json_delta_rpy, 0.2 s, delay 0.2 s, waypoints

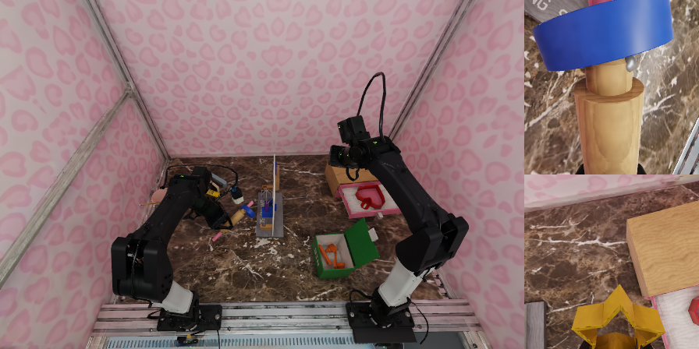R 437 -209 283, 62 -3 -79, -14 -99 -8, 27. L 256 184 161, -5 -49 -87, -82 -48 32, 27. Camera -114 59 873, 64 1 -77, -1 -100 -2

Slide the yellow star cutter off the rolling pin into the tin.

{"right": {"position": {"x": 0.3, "y": -55.6, "z": -29.1}, "rotation": {"roll": 2.0, "pitch": 11.4, "yaw": -6.2}, "grip": 0.18}, "left": {"position": {"x": -27.5, "y": -5.2, "z": 8.3}, "rotation": {"roll": 8.0, "pitch": -4.8, "yaw": -12.5}, "grip": 0.19}}
